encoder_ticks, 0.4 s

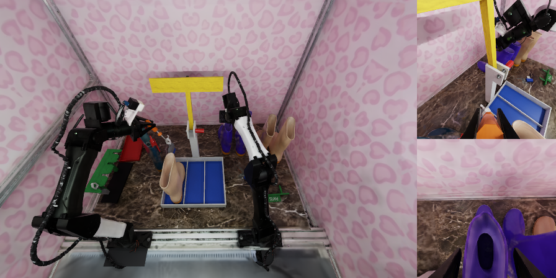R joints 16 125 135 -57 12 12, 556 -188 255, 69 -1 -72, -2 -100 0, 66. L joints -4 83 105 -54 43 23, 352 159 420, 55 -74 -39, -80 -60 2, 20. Camera -112 -82 889, 63 1 -78, -1 -100 -2
2231,3469,3586,1403,2186,2180,66,1999,2995,3244,1435,2543,2308,20

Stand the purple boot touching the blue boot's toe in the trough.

2231,3474,3589,1401,2183,2178,66,1999,2995,3244,1435,2543,2308,0
